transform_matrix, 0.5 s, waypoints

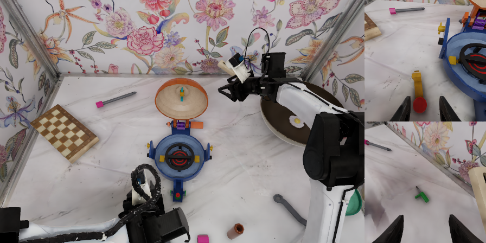R 576 -163 129, 54 66 -53, 77 -63 0, 61. L 224 112 59, 86 16 -48, 19 -98 1, 39. Camera 8 8 696, 58 -1 -81, 0 -100 1
right matrix: 0.334 0.775 0.537 0.576 0.410 -0.632 0.657 -0.163 0.849 0.001 -0.529 0.129; gripper: 0.061
left matrix: 0.470 0.189 0.862 0.224 0.096 -0.982 0.163 0.112 0.878 0.006 -0.479 0.059; gripper: 0.039

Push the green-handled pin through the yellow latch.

right matrix: 0.273 0.814 0.512 0.597 0.386 -0.580 0.717 -0.118 0.881 0.001 -0.473 0.075; gripper: 0.062
left matrix: 0.337 0.301 0.892 0.234 0.102 -0.954 0.284 0.126 0.936 -0.005 -0.352 0.052; gripper: 0.040
